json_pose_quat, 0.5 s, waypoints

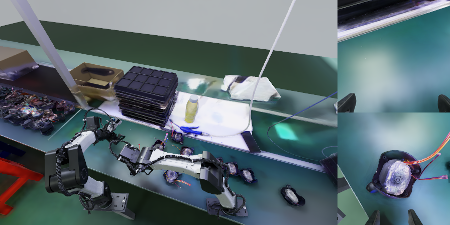R 160 165 112, 32 31 -90, 70 -71 1, 32. L 360 329 97, 59 -39 -70, -59 -81 -4, 91. Camera -118 -3 831, 68 1 -73, 4 -100 2
{"right": {"position": [0.160, 0.165, 0.112], "rotation": [0.083, -0.901, -0.370, -0.212], "gripper": 0.032}, "left": {"position": [0.360, 0.329, 0.097], "rotation": [0.102, 0.876, -0.292, 0.371], "gripper": 0.091}}

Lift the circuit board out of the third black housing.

{"right": {"position": [0.165, 0.171, 0.104], "rotation": [0.080, -0.901, -0.370, -0.211]}, "left": {"position": [0.359, 0.338, 0.104], "rotation": [0.134, 0.868, -0.303, 0.370]}}
